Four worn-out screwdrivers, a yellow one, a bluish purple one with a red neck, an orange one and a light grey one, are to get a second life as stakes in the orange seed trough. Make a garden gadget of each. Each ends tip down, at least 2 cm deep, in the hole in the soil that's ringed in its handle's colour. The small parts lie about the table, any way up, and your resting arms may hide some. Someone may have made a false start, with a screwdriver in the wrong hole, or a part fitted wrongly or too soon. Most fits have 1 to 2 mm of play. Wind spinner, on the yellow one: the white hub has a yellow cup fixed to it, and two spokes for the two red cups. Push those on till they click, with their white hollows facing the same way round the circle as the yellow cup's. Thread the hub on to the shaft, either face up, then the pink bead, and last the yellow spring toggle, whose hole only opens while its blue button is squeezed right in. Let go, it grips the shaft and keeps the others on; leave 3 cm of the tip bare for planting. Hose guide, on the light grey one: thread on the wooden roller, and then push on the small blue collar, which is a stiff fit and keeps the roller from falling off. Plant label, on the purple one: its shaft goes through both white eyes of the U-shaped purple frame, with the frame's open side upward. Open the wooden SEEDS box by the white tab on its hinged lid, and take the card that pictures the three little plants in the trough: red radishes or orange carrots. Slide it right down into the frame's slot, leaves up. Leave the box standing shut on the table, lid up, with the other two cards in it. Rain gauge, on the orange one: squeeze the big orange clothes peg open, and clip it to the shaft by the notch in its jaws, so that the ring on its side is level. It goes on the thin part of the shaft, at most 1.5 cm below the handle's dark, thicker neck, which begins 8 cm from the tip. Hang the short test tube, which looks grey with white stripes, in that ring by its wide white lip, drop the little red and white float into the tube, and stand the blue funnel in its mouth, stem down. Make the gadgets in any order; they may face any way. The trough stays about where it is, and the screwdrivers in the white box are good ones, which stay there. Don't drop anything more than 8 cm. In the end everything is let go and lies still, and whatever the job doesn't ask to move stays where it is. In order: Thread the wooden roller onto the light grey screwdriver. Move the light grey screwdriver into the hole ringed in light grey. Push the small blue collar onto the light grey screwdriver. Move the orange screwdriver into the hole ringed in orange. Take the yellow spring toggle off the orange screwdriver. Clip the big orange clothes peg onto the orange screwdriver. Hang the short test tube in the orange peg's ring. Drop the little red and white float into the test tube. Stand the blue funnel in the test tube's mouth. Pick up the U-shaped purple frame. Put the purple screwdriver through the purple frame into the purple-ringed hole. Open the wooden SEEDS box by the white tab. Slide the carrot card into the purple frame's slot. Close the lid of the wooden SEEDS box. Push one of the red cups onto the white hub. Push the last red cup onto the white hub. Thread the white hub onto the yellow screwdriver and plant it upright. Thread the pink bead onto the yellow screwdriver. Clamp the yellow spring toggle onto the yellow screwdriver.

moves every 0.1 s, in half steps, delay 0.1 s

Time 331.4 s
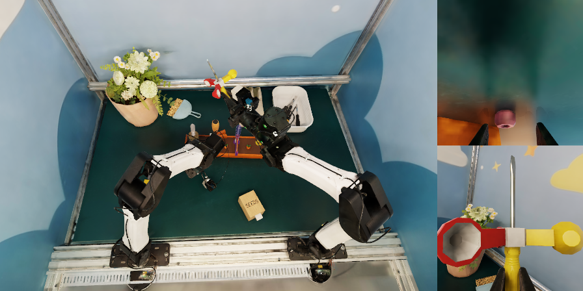C561 R507643377436483575576478561015 L476733354472591530423497437042

L501514514
L498508511
L498504509
L498504509
L499504507
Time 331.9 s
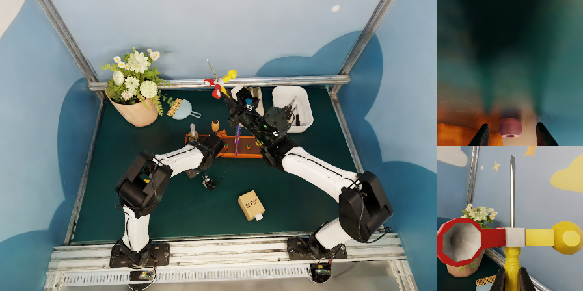C561 R507643377436483575576478561015 L476734355473591531422498437042

L497504506
L499504504
hold
hold
hold
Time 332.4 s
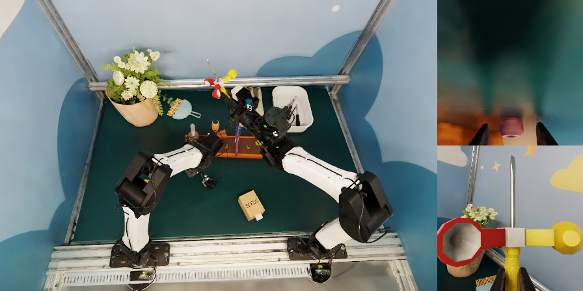C561 R507643377436483575576478561015 L476735356473591532423500437042

hold
hold
L499500499499500501460
L499500499499500501460
L499500499500500500478
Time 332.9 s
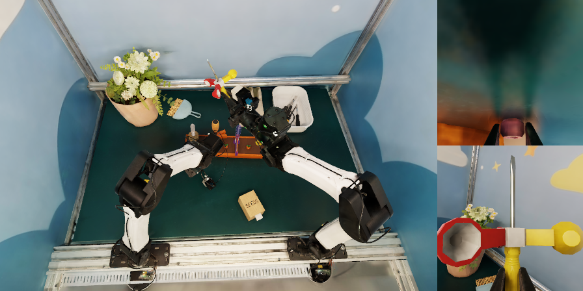C561 R507643377436483575576478561015 L476735356474591532422500437021

L499500499500500500481
L499500499500500500481
L499500499500500500481
L499488499
L499478499
L499458499
L499438499
L501430501
L505426507
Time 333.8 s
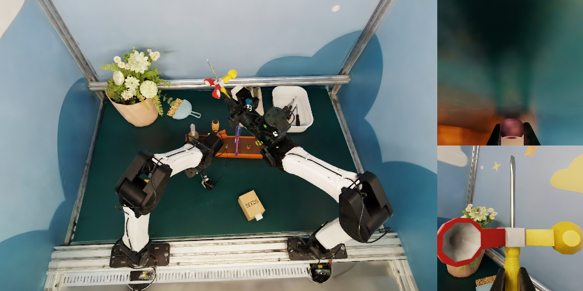C561 R507643377436483575576478561015 L475733355472591529422496437019

L505438507506500497490
L503454506
L503464506
L505466507504500496490
L506466508507500495490
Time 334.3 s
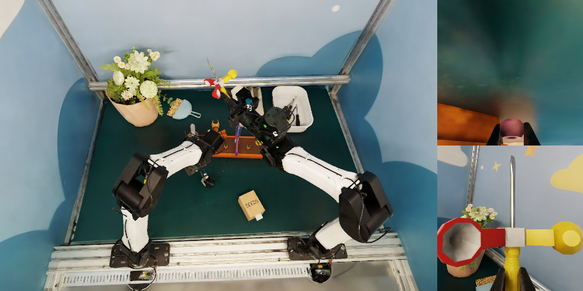C561 R507643377436483575576478561015 L475729355471591529422496437019

L508466510507500495490
L508470510507500495490
L505478507506500497490
L503490503
hold
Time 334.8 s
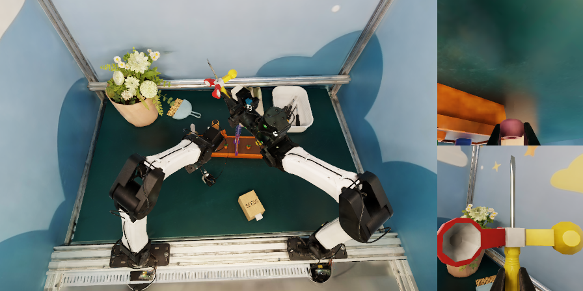C561 R507643377436483575576478561015 L476725356473591532422499437019

hold
hold
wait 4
R506514478494492497490 L532500464481506461490
R513528455490482493490 L565498429464514424490
R537558423480474487490 L572468412463518386490
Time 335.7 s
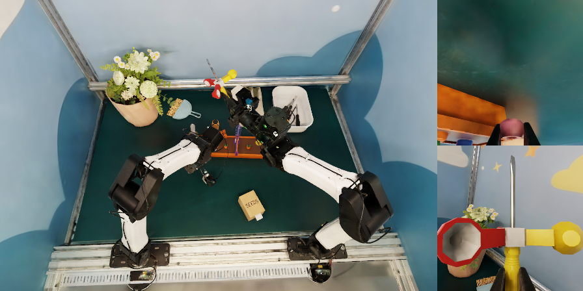C561 R507642375434483574575479562015 L477725354480594528422502438019

R555590401471470482490 L572436414471520360490
R566618398463468475490 L575416444483522349490
R564632396458466472490 L586406470494528343490
R557646398455462467490 L596426514507532358490
R556656397452460464490 L594440545518534373490
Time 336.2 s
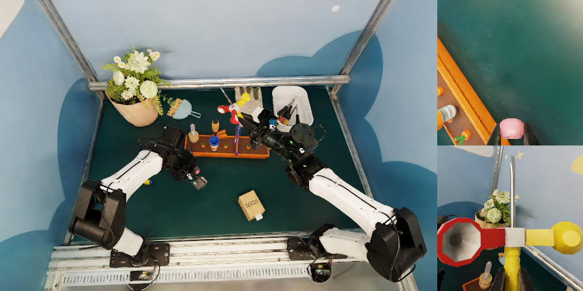C561 R520651356422496563562481576015 L484715342554583513440549437019

R555668404450458460490 L592456556524528405490
R554676408450458457490 L585472550524522432490
R551690420445458456490 L579478520521518457490
R549700425440458456490 L576484499516514471490
R539706436429460460490 L569494484510514480490
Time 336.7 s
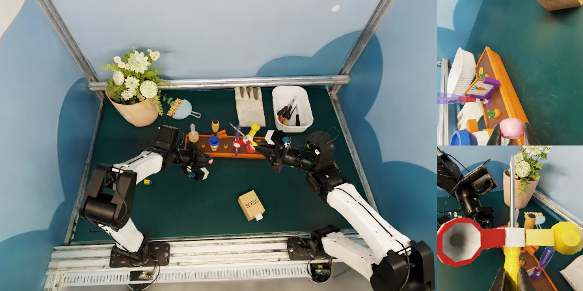C561 R533673344415526546544488589015 L497711351587548513464578449019

R528710442419460461490 L554502482505510486490
R513676450423462468490 L531506490501506490490
R502634459436466475490 L517508494500504492490
R494596465450470484490 L508510494497502494490
R493580469456474489490 L507514493496502496490
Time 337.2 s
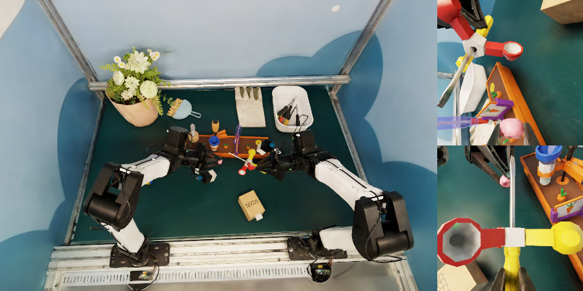C561 R538706341420559514529517594015 L505709349590543511466583456019

R493566469459478492490 L507516490496502496490
R491556468460482493490 L507516490496502496490
R494538462469486496490 L505514491496504496490
R497526459474490498490 L504506496
R501520457477492501490 L503498497
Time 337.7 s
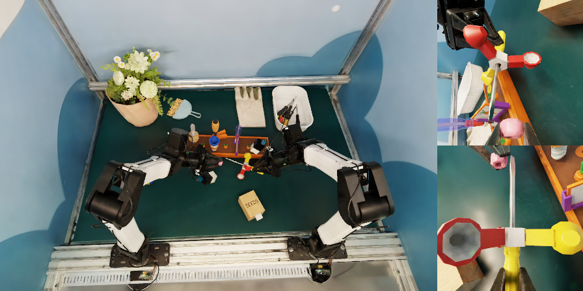C561 R537715343423564499522528593015 L506711348590542510467582454019

R499518459477494501490 L501496499
R500518462479494500490
R500518462479494500490
R498516466480494501490
R499510472485496502490
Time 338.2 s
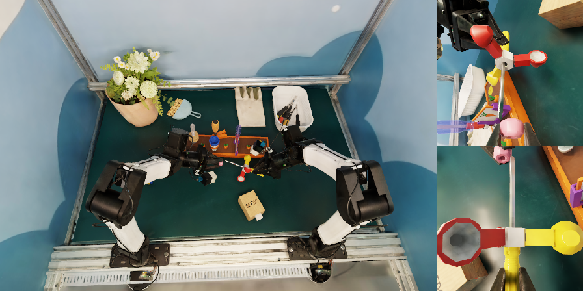C561 R537717340424565495521532593015 L506711348591540509468583455020

R498504482489498503490
R498498490494500503490
R498498493
R498500496
hold
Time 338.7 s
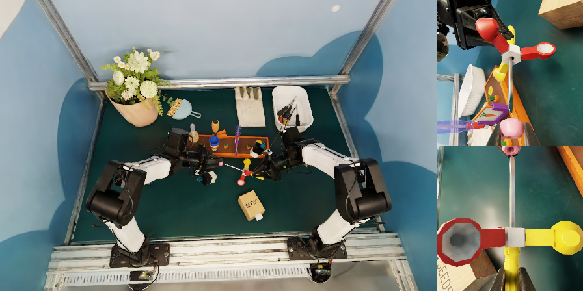C561 R537717338423564491519536591015 L506711348591540509468583455020

hold
hold
hold
hold
hold
hold
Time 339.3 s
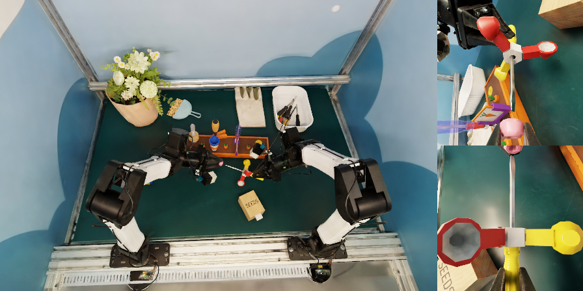C561 R537717338423563491519537591015 L506711348591540509468583455020

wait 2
L503502500
L506506497
L506506497
L506504497
L504502501
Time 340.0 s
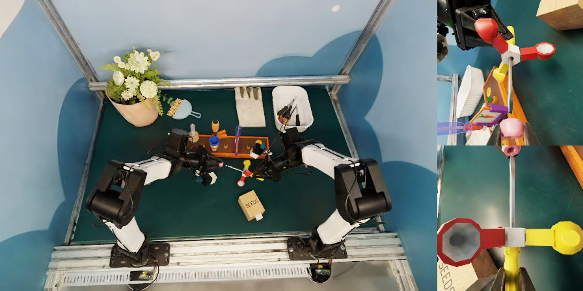C561 R537717338423563491520537591015 L506712347591541508467583454020

L504502504
L504502504
L503502503
L502502504
L500504503
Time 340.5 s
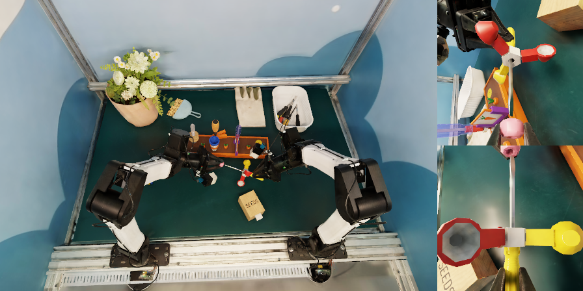C561 R537717338423563491520537591015 L507711347591540508467583455019

L499504504
L500504503
L499504501
hold
hold
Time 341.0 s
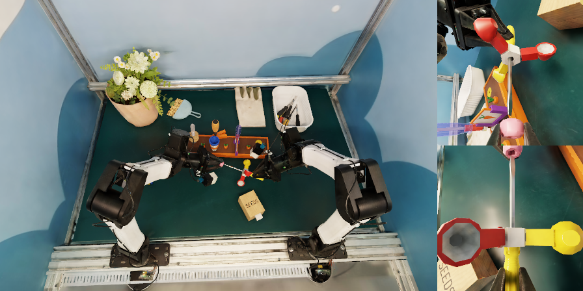C561 R537717338423563491520537591015 L507712348591541509468583455020

hold
L503502500499498501490
L508502500
L513502498
L515502498
L517502496
L520502493
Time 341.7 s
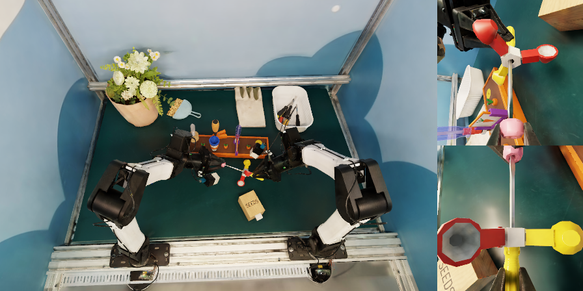C561 R537717338423564491520537591015 L509712347591541510467583454019

L515502495
L507500501
hold
hold
hold
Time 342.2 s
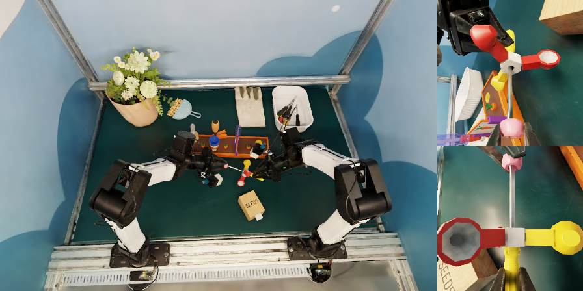C561 R537717338423564491520537591015 L511712346590542509467582454020

hold
L510502498
L521508495499498501490
L529508492500500500490
L532506489501502499490
L520504493
L510502498
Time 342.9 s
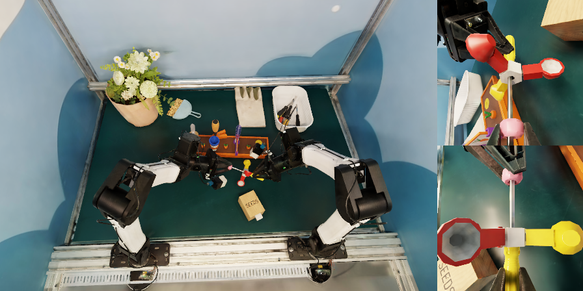C561 R537717338423564491520537591015 L515713345591541509467583454020

hold
hold
hold
hold
L501500499500500500514
L501500499500500500513
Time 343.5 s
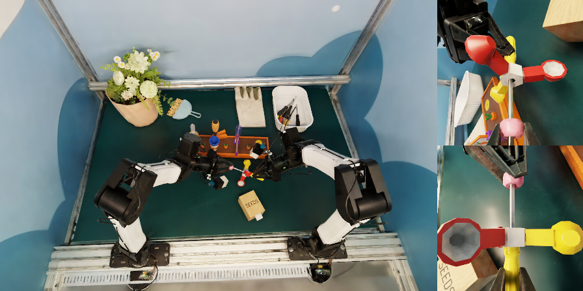C561 R537717338423564491520537591015 L516714345591541509467583454020

L500500497500500500512
hold
hold
hold
L489492498503504500500
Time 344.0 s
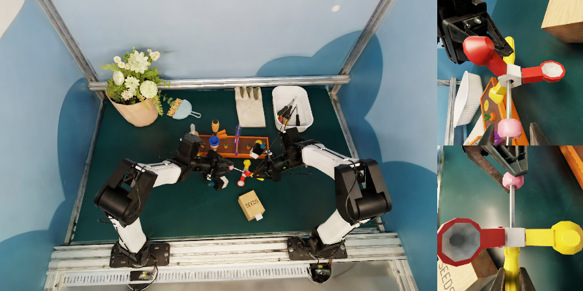C561 R537717338423564491520537591015 L516714345591541509467583454031

L477486495504506498500
L448482501493492502500
L420476508479478505500
L388480504458452511505
L374494496440430513505
L362512483423410514508
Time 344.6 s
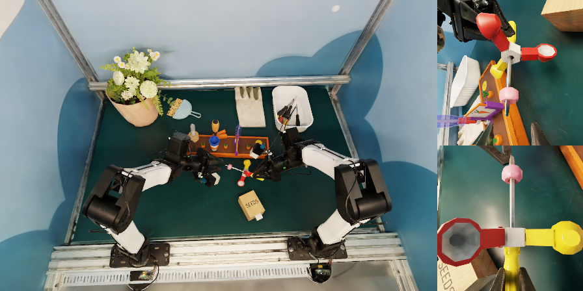C561 R537717338423564491520537591015 L504712346587545518472577442034

L356524480414398511505
L350528480413386507508
L348532480414380506506
L344534475418376501508
L343536474421372498505
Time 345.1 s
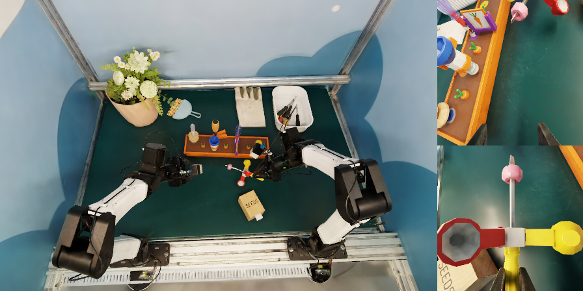C561 R537717338423564491520537591015 L475714343561566544525536410047

L341538467425370497507
L342536462430368496505
L351532459440374497500
L356526459449380497500
L378518465460396499500
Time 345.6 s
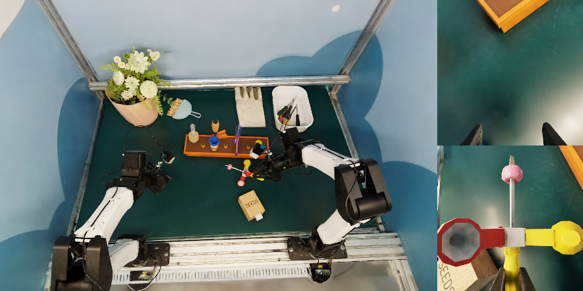C561 R537717338423564491520537591015 L450719339528583548582506442054

L394508474470412500500
L424496485482438502500
L442492493487454502500
L466492496493474502500
L477490498496484502500
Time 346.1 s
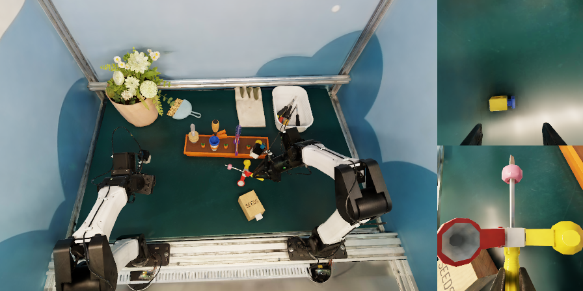C561 R537717338423564491520537591015 L435723335507591541599499484054

L485488502500492503500
L486486504500494503500
L487486505
L487486505
L490488505
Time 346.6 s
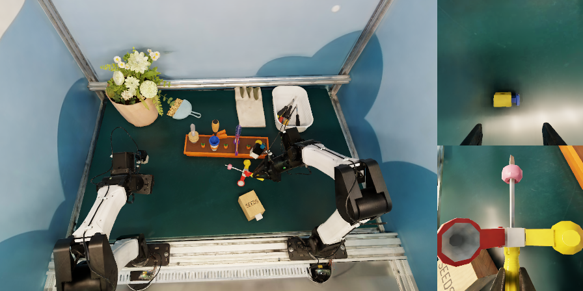C561 R537717338423564491520537591015 L434723334506592540599498488054

L494492500
L499496499
hold
L499496501
L500496503
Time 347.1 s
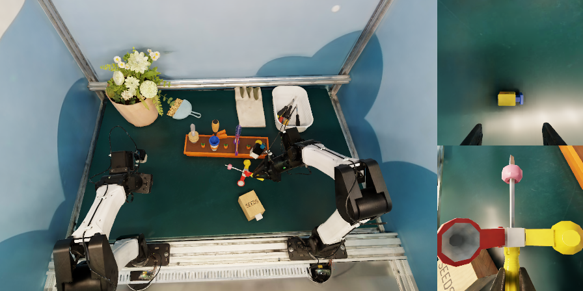C561 R537717338423564491520537591015 L433722335505592539599499490054

L500496503
L500496503
L500496503
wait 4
L500518506
L501534511
L501554517
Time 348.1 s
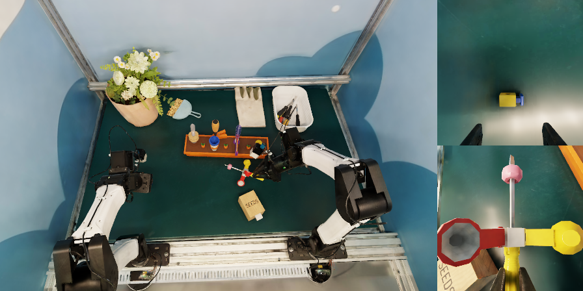C561 R537717338423564491520537591015 L432721335505591541599500490054

L502572515
L505566513
L504554514
L504538514
L505534510
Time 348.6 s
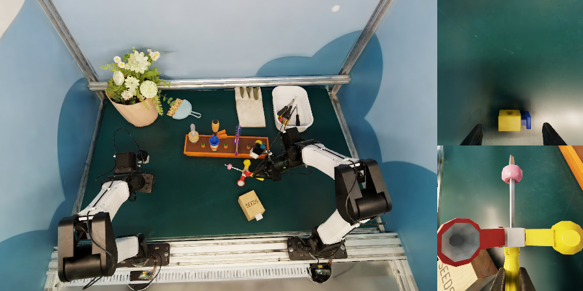C561 R537717338423564491520537591015 L432731338505592540599499490054

L506528503
L506522497
L507520493
L507520490
L506522487
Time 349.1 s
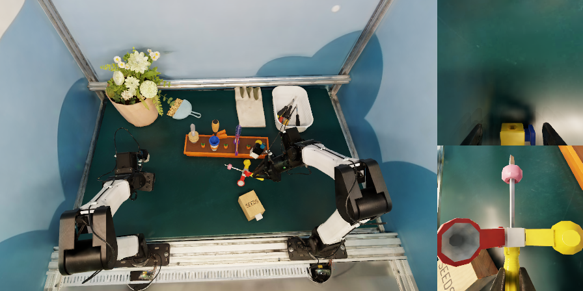C561 R537717338423564491520537591015 L432732341504591542599500490054

L508522485
L506518487
L504510493
L501504499
hold
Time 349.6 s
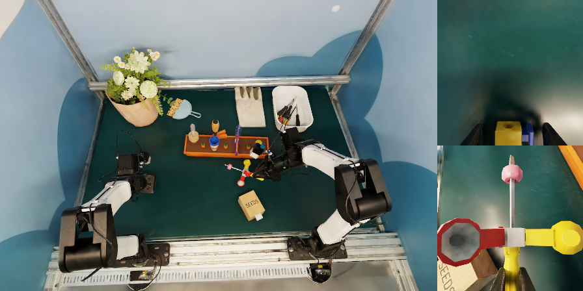C561 R537717338423564491520537591015 L432734339505591540599500490054

hold
hold
hold
L501500499500502500460
L500500500500502500460
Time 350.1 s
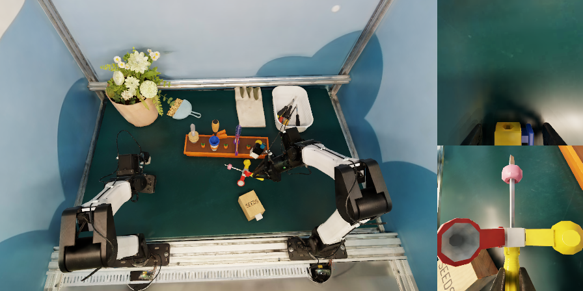C561 R537717338423564491520537591015 L432735339505591540599499490045

L500500500500502500463
L500500500500502500475
L500500500500502500474
L500500500500500500474
L500488500
L499476501
L500456500
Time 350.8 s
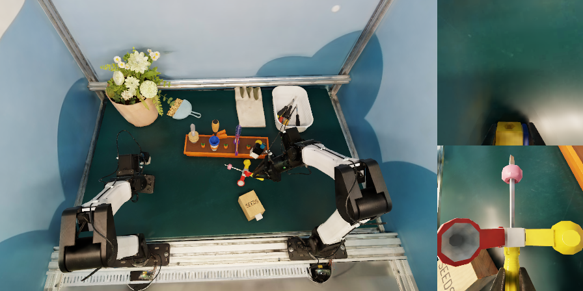C561 R537717338423564491520537591015 L432735339505592540599500490026

L499436501
L497434506
L499444504
L500470494
L501482493
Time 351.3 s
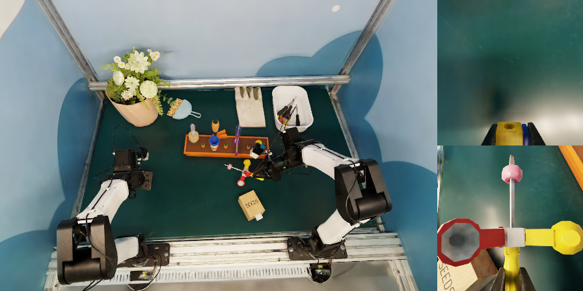C561 R537717338423564491520537591015 L432727339504591541599500490026

L500484497
L499482504
L499480507
L498480509
L498480509
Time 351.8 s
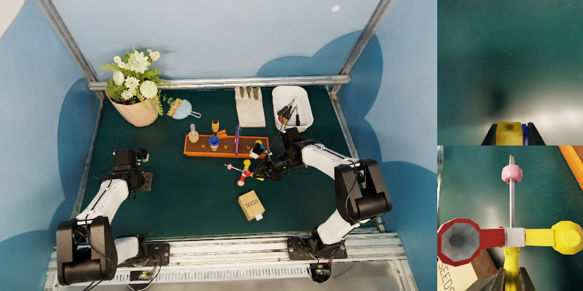C561 R537717338423564491520537591015 L433727338505592539599499490026

L499486507
L500494503
hold
hold
hold
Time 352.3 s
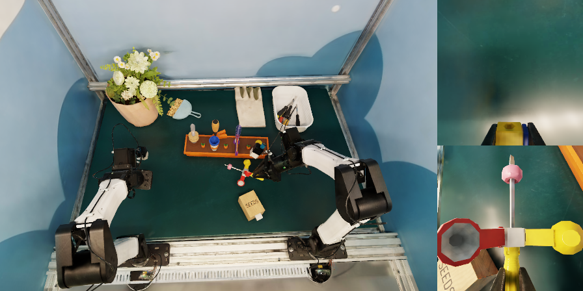C561 R537717338423564491520537591015 L432725339505592540599500490026

hold
R487480499489506501490 L516492506511530515490
R473458497476512500490 L533484511521560527490
R442436496467510500490 L566468522540592539490
R419422488460506502490 L589462527552612544490
R413448483460502502490 L605458530560622549490
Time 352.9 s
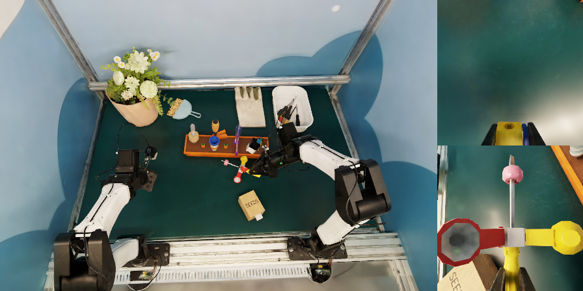C561 R531710339423563489521541589015 L439721340507587549591514462026

R420484481460502499490 L612454534567626548490
R445524483463504496490 L616448535570628548490
R465546488469504493490 L616444535574630546490
R484536497478506494490 L616440535576628544490
R490522502489504498490 L615444531576626544490
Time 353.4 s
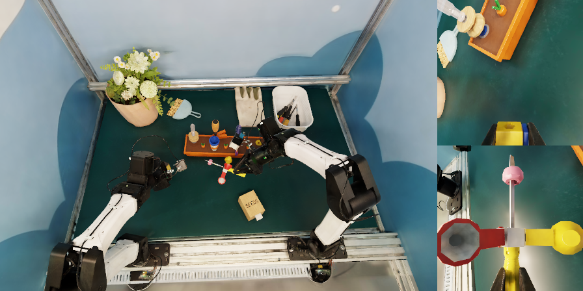C561 R518706337422559478520556581015 L460711346534568565525561424026

R494514503493504499490 L605450533564608539490
R496514502493502499490 L594444539558592531490
R497516500494502497490 L581450533545564519490
R497516500494502497490 L569470516530542511490
R497514500 L569490492517526505490
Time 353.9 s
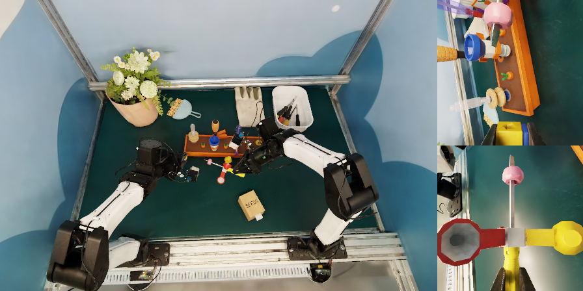C561 R517706337422559478520557580015 L474705352553559561478579443026

R499512499 L569500484508518500490
R499508499 L557500487506512497490
R501504499 L543504491504506496490
R501504499 L524506497
R501504499 L513506501
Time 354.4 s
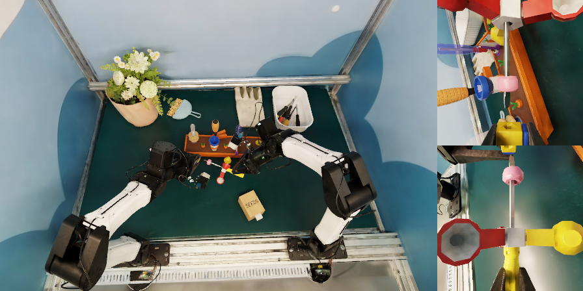C561 R517707337422559478521558579015 L486704348560556557469582452026

R501504499 L504510501
R501504499 L503514500
R503502497 L501514499
L503514497
L503514497
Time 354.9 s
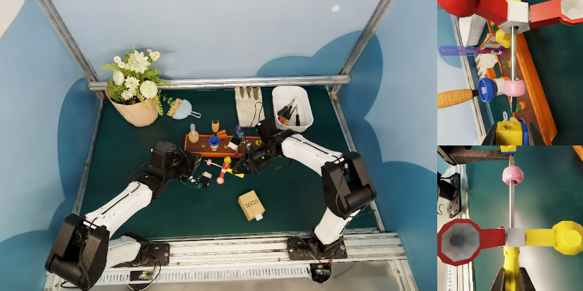C561 R517708337422559478521558579015 L486703349560555558470583453026

L503510497
L501504499
hold
hold
hold
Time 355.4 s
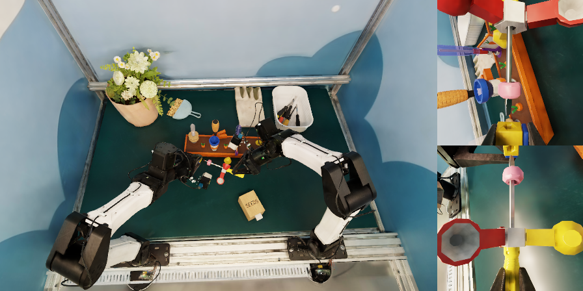C561 R517708337422559478521558579015 L487705349560555558471583452026

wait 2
L506502500
L511502499
L511502499
L504502501
L499498504
L497498506
